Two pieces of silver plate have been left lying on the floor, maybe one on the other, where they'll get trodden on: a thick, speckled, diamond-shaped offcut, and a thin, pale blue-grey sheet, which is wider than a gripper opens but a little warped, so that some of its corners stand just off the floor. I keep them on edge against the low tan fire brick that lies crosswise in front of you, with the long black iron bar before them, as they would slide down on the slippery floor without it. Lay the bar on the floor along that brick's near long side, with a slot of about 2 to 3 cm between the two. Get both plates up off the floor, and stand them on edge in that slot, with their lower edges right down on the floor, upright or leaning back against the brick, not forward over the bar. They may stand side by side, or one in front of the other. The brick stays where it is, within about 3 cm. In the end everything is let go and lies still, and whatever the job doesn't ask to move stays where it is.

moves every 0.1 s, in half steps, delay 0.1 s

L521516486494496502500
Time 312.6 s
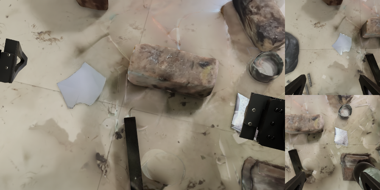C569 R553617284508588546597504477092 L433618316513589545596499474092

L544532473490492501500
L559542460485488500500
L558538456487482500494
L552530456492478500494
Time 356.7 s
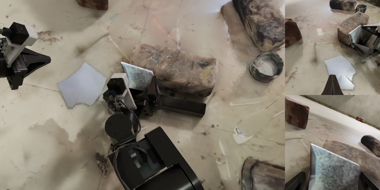C569 R495674329517512598593465489092 L442655333577551540548496412000

R490476486 L508508519476454495500
R487468479 L503506526476448495500
R489460470501500502500 L500508529474446495500
R490450467497500505500 L496508530474444495500
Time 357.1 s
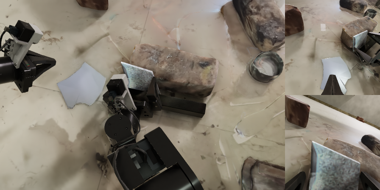C569 R494675328516514598593464490092 L445657333570554546563483424000

R492442471494502508500 L494508531476442495500
R496446472490504509500 L494510531476442495500
R498458471485504506500 L494508529476440495500
R499470467481504506500 L493506531476440495500
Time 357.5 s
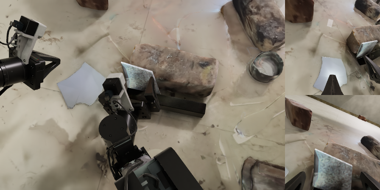C569 R492667325515517597594466492092 L447659335560560553578471445000

R499476467478504504500 L490506530478440496500
R495478468478504504500 L489506528478440496500
R492476471479504506500 L490504530478440496500
R486472475485500498500 L488500531480440495500
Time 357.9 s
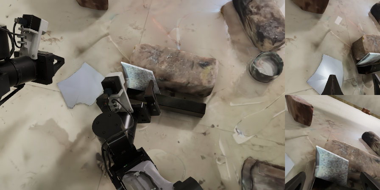C569 R492665321514528595594466496092 L448662336548568556588463470000

R483466478493494490500 L489498532480440497500
R479468477500484477500 L489496534479438498500
R475468480507478469500 L491500532476438497500
R472468481510472462500 L488512529472438498500
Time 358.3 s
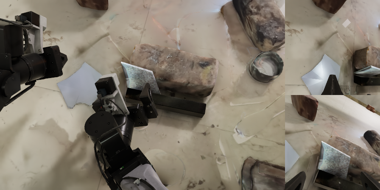C569 R490664318513534593592460502092 L450661338536572559591458496000

R467470480513466461500 L486522523468438499500
R460462485518464461500 L485524521468440499500
R456458486520462463500 L487522520468440499500
R452458487520462463500 L489520518468440499500
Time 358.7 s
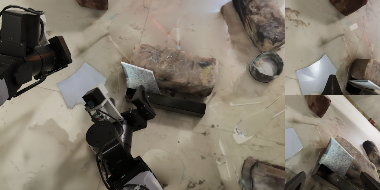C569 R487666315506533594580442515092 L451662341525579556587456524000

R452462487520462461500 L490522515468440499500
R452466485520462461500 L489522514469440501500
R452472485520460461500 L488526510467440501500
R453476482517460459500 L488526510467440501500
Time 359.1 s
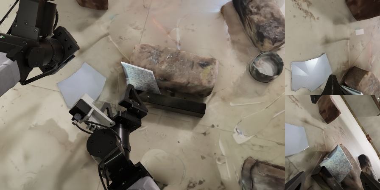C569 R482665313495528596562426525092 L453663343516586549576458550000

R451478483517460459500 L488526508468442503500
R451480481517460459500 L488528503468442503500
R451482481517460459500 L488528501466442504500
R453484481515460458500 L487530500466442504500
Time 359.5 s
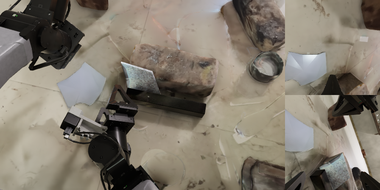C569 R478665311484527595540414531092 L454664346509591539559463572000

R452484479515460458500 L487530498464444504500
R453486481515460458500 L488532493464444504500
R455488480515460458500 L489532491462446505500
R457492481513460459500 L490534488462446505500
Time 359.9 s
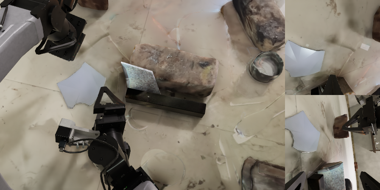C569 R473665309474528592515407533092 L455665348505596529537472589000

R459494483512460457500 L490534486460446505500
R457508494511466466500 L491534482459446504500
R451518504510474476500 L489534478457446502500
R451528518509482489500 L493544477461454503500
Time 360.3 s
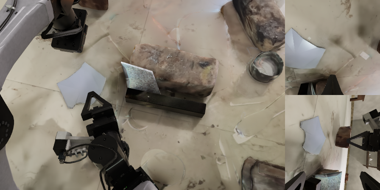C569 R469669307465533587490406532092 L457666350502599517514483598000

R458520529512490497500 L494548479466464504500
R461498532514492506500 L491552478470472505500
R469470528518494511500 L489542482477480507500
R473458521518494513500 L487542483481488508500
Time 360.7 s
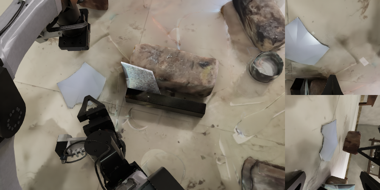C569 R465680310464539585481408534092 L458670350502600507498493600000

R478460511515496510500 L485544486485492506500
R480460510514496511500 L486548487486494508500
R482462509513496509500 L484554488486494508500
R482464509513496509500 L484558488486496508500
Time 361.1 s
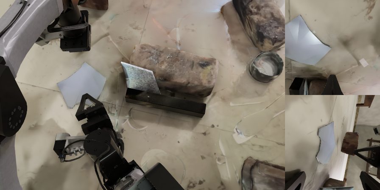C569 R464679310463537585483407532092 L459671349503600506495495600000

R484468509510496507500 L485562490488496508500
R489478505508498506500 L485562492488496508500
R494488502 L486558494490496507500
R498496501 L486552496490496507500
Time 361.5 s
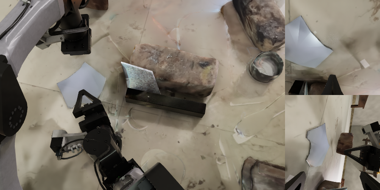C569 R463675312461531587486405527092 L458674349502600504495496600000

L486546496490496507500
L486542496490496507500
L486542494490496507500
L486540494490496507500
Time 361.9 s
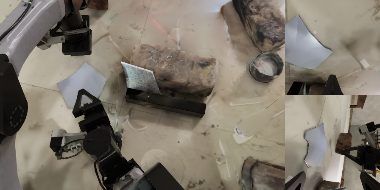C569 R463674312460530587486405527092 L459675349503600504495496600000

L486540494490496507500
L486536494492496507500
L488522493493498506500
L491506496
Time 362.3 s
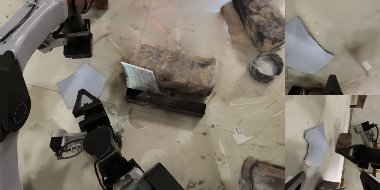C569 R463674312460530587486405527092 L458680348501600500494500600000

L494500500
L496498499
L496498499
L496498499
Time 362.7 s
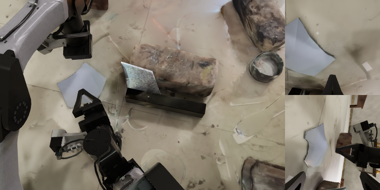C569 R463674312460530587486405527092 L457680348501600500494500600000

hold
hold
hold
hold
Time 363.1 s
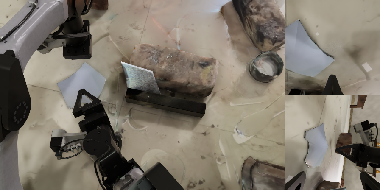C569 R463674312460530587486405527092 L457680348499600500494500600000

hold
R497508503498500499500 L497514497
R496514507497498497500 L492528494
R494518508 L490542493
R495520506495498497500 L491544496
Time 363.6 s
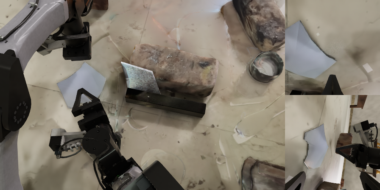C569 R462675313460530587486405527092 L456682347499600498493502600000

R497518503495498497500 L493534506
R497516505 L499528511508502498500
R499518504 L500524513508502498500
R501516502 L501518512508502498500
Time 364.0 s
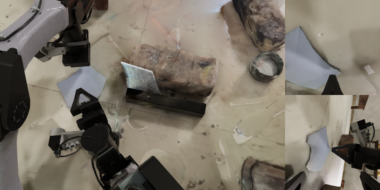C569 R461677314459532586485405528092 L455687345498600497493503600000

R503514503496500499500 L501518512506502498500
R502510506 L500520508
R502512506 L500524506
R504518505496500499500 L499528504
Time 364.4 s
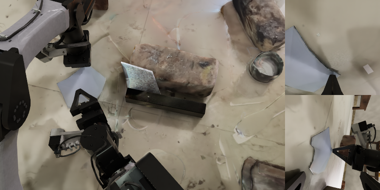C569 R460679314459533585484406529092 L455689346499600498493502600000

R506512505 L500522506
R507512502 L500516506
R508512500 L500512506
R508512500 L500512506
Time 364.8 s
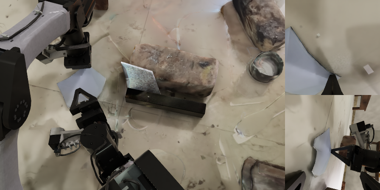C569 R460679315458533585484406529092 L455691346499600498493502600000

R508512500 L500512506
R508512500 L500512506
R506512498 L500512506
R506512498 L499512504
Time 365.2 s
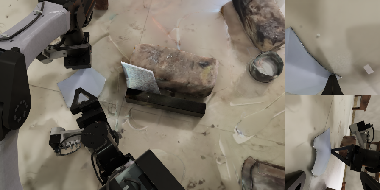C569 R460679315458533585484406529092 L455691346499600498493502600000

R506512498 L499512504
R506512498 L499512502
R505512496 L499512502
R505510496 L499512502
R505510496 L499512502
R505510496 L499512502
R503510497 L499512502
R503510497 L499512502
R503510497 L499512502
R503510497 L499512502
R501510504 L499512502
R498508513 L499512502
R496508522 L499512502
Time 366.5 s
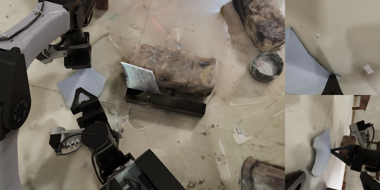C569 R460679315458533585485405529092 L455691346499600498493502600000

R493508527 L499512502
R494506521 L499512502
R493506512 L499512502
R493490504501498498500 L499510502
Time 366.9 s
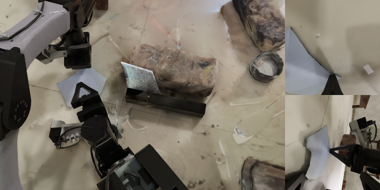C569 R460679319460533586486405529092 L455691346499600498493502600000

R492474502506498500500 L499506502
R493460504509498502500 L499504502
R493448504514498504500 L499502504
R491434505518498505500 L500498506
R491420505523498508500 L500496506
R490422507523496508500 L500496506
R488422510521496508500 L500496506
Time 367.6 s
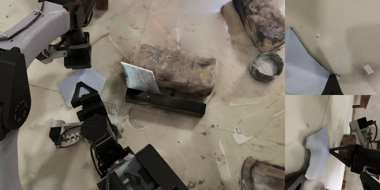C569 R460679319460533586485405529092 L455691346499600498493502600000

R488424510521496508500 L501496504
R487424512522498510500 L503496503
R486426517522498510500 L502496501
R483428522520498511500 L504496499
R481430527520498511500 L504496499
R479432529519498509500 L505496496
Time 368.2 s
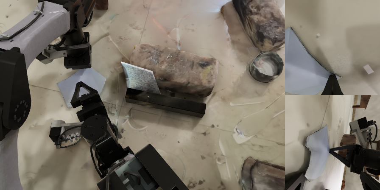C569 R460679319460533586485406529092 L455691346499600498493502600000

R477436530519498509496 L505496496
R475436530520498511500 L505496496
R477444530519496509480 L505496496
R479450527517496509482 L505496494
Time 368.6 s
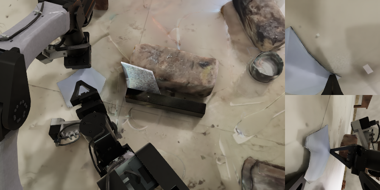C569 R459680320461535585484406531084 L455691346499600499493501600000

R480450525517498509473 L505496494
R480450525517498509482 L504496493
R480450523518498511473 L504496493
R480450523518498511482 L504496493
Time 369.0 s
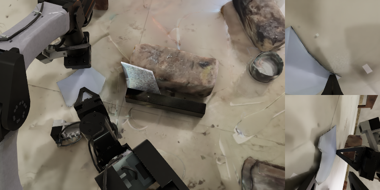C569 R460685320461539584481408534049 L455691346499600500493500600000

R480448525518498511473 L504496493
R478446525518498511482 L502498493
R478442525518498513491 L502498493
R478448525518498513482 L502498491
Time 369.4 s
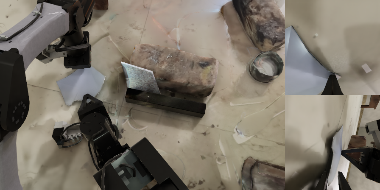C569 R460687320462541583480409536019 L455690347499600501493499600000

R478452525516498512482 L502498491
R480458525516498512495 L501500489
R480458523514498511500 L501500489
R481458520514498511500 L501500489
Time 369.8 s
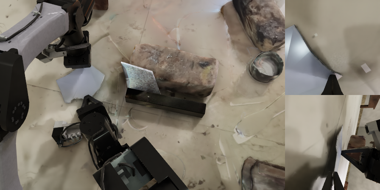C569 R460687320462540583480409535004 L455690347499600502493498600000

R481458520514498511500 L501502489
R481458520514498511497 L501500489
R481460520514498511497 L499500490
R481458520514498511497 L499500490
R482460518513498509497 L499502490
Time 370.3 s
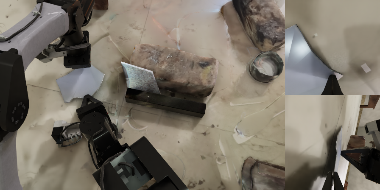C569 R459687321462540583480408535004 L455690347499600502493498600000

R486462515511498509497 L500502492
R487464512510498507497 L500504492
R487466512510498507497 L500504492
R490470509509498508498 L500504494
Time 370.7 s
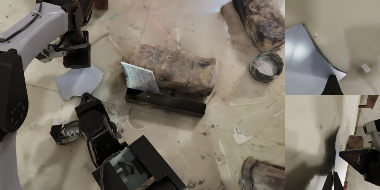C569 R459686322461538584481408534003 L455689347499600501493498600000

R492474507508498506498 L500506494
R493476504508498506498 L500506494
R493478504507498504498 L500506494
R495480504506498505498 L500508494
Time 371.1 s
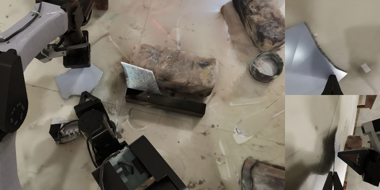C569 R458685322461537584482407532003 L455689347499600502493498600000

R495484504 L500508494
R497486503 L502508491
R496488501 L502508493
R496490501 L502510491
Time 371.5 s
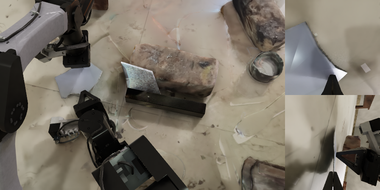C569 R458684322460535585483406531002 L455689347499600502493498600000

R498492501 L502510491
R498492501 L502510491
R498492501 L502510491
R498492501 L502510491
R498494501 L502510491
R498494501 L502510491
R498494501 L502510491
R498494501 L502510491
R498494501 L502510491
R498494501 L502510491
R500496500 L502510491
L502510491
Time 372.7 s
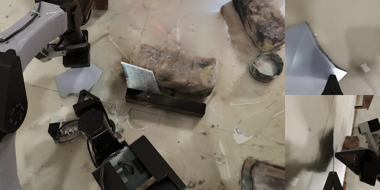C569 R458683323459535585484406531002 L454689347499600502493498600000

L502510491
L502480491
L502450491
L502426493
R510476491 L493390510506502498514
R519458480 L484364530515504496513
R524458474494506495499 L462366540522504496540
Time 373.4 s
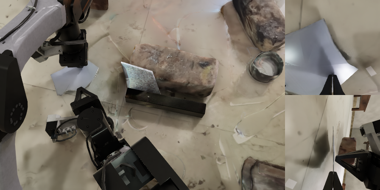C569 R456678323457532585485405528002 L454682343498600493493506600008

R527472471490508493499 L443374542526504495540
R529490473485510490499 L426390540528504496526
R528516475482510489499 L440414536526506497506
R530522475480512487499 L446414543528508496540
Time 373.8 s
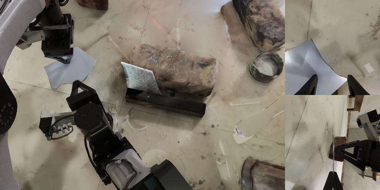C569 R457665322456529585487404526002 L446669345500600496494504600053

R530524475478514488499 L446404551534508496540
R532518474478516488499 L436392558538508495521
R531522478478514490499 L444402552536506496500
R531516476476516488499 L465418544532506497500
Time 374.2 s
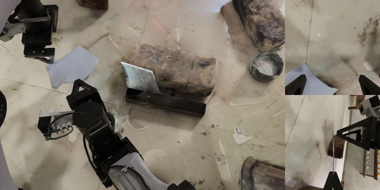C569 R459659320458532585486405529002 L438663348501600500496500600092

R531506476473516487499 L487434535529506500500
R534488473473518487499 L497442534527504500500
R538478472474520489499 L498442536529502500500
R545486470471520488499 L497442538529502500500
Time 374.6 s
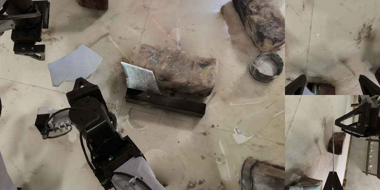C569 R462651318461536585487407534002 L435661348502600500498500600092

R553500468466522485499 L497442538529500500500
R557518469461524480499 L498446536527500500500
R561528472458526479499 L498462530521500500500
R565536473456528479499 L499484523515500500500
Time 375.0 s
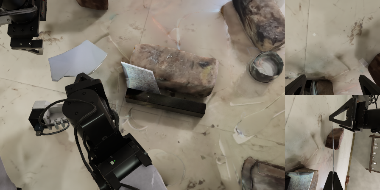C569 R466640315466542584488410541002 L435655350503600508498492600092

R571538471454528478499 L499502519506500500500
R581538472454532478499 L500508513
R588534472454532478499 L500508506
R593534469451534477499 L499508504
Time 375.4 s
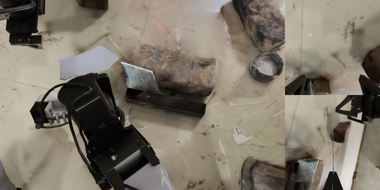C569 R472636313474555579489417554002 L435653352503599513499487599092

R596534466451534477499 L499508502
R600536464449534475499 L498508501
R601544462447534474499 L498508501
R604552463442536473499 L498508501
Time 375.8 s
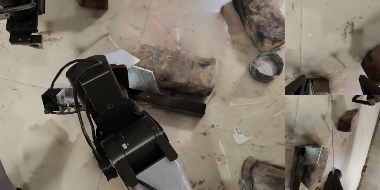C569 R483630311485566573494425566002 L435653352503599513499487599092

R604564465438536472499 L498508501
R604582470431536470499 L498508501
R606592469426536469499 L498508501
R601596468425536472499 L498508501
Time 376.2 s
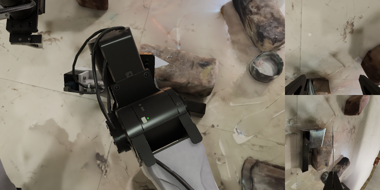C569 R496627312499578563503437578002 L435653352503599514499486599092

R599594467426534474499 L498508501
R572586462437524477499 L499508498
R563582461441520478499 L499504498
R557576460444518479499
